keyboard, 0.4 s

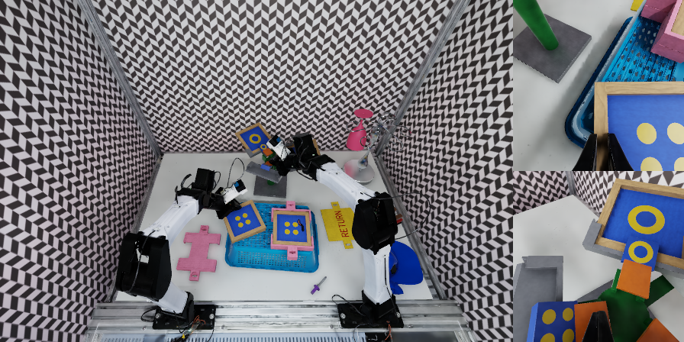R 54 711 621, -67 55 50, 58 -2 81, 0. L -82 773 453, 64 72 28, 40 -1 -91, 12. Camera 905, -1 78 63, 100 1 0

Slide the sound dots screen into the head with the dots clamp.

L> d2 r43 w10 k2 q7 j1 x12
